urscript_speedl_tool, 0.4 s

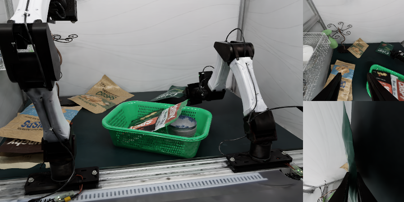R 171 454 1286, -46 31 83, 14 95 -28, 13. L -289 66 914, -10 52 85, 99 0 13, 56. Camera 507, 0 36 93, 100 0 0

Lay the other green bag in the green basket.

speedl(in_tool([-0.001, -0.001, -0.001, 0.00, 0.01, 0.00]), a=5) # right
rq_move(236) # right
speedl(in_tool([0.000, 0.000, 0.000, 0.00, 0.00, 0.00]), a=5) # left
rq_move(93) # left
